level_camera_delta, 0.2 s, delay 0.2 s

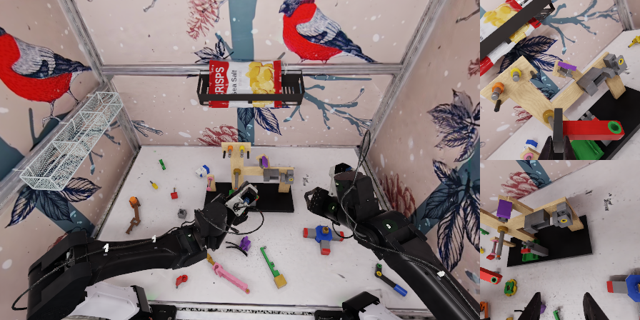R 201 557 383, -25 62 74, 88 46 -8, 36. L -10 573 423, 41 13 90, 72 56 -40, 8. Camera 802, -1 72 70, 100 2 0

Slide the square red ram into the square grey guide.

R396441482500500582498 L515454470555537544492
